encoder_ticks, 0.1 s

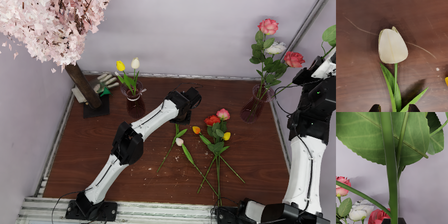R joints -19 75 81 1 2 3, 402 -452 505, 92 -37 11, -37 -93 -5, 3. L joints -43 144 138 -71 -10 -33, 410 -40 84, 27 -2 -96, -15 -99 -2, 28. Camera -91 4 959, 53 1 -85, 4 -100 1
1833,2897,2971,2058,2076,2080,3,1558,3688,3615,1243,1933,1671,28

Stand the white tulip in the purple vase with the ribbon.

1887,2944,2890,2221,2179,2091,0,1564,3684,3499,1367,1939,1686,29
